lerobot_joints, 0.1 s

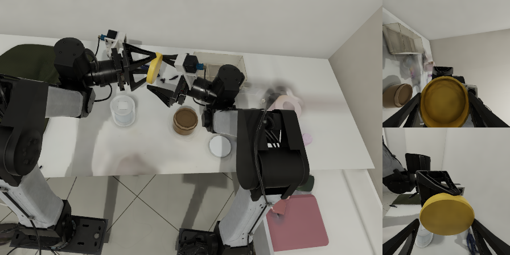R joints 10 112 53 64 -69 -7, 397 33 207, 19 98 3, 97 -19 18, 92. L joints 1 104 45 63 67 -87, 405 55 219, 41 -91 3, -13 -3 99, 80. Camera -5 -5 699, 46 -12 -88, 10 -98 18
{"right_j1.pos": 10.4, "right_j2.pos": 112.4, "right_j3.pos": 53.1, "right_j4.pos": 63.5, "right_j5.pos": -68.7, "right_j6.pos": -6.6, "right_grip.pos": 98, "left_j1.pos": 1.1, "left_j2.pos": 104.1, "left_j3.pos": 45.4, "left_j4.pos": 62.9, "left_j5.pos": 67.4, "left_j6.pos": -86.6, "left_grip.pos": 85}

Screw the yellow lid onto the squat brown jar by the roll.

{"right_j1.pos": 10.4, "right_j2.pos": 110.8, "right_j3.pos": 53.2, "right_j4.pos": 63.3, "right_j5.pos": -68.1, "right_j6.pos": -7.5, "right_grip.pos": 94, "left_j1.pos": 1.1, "left_j2.pos": 104.1, "left_j3.pos": 45.4, "left_j4.pos": 62.9, "left_j5.pos": 67.4, "left_j6.pos": -86.6, "left_grip.pos": 81}
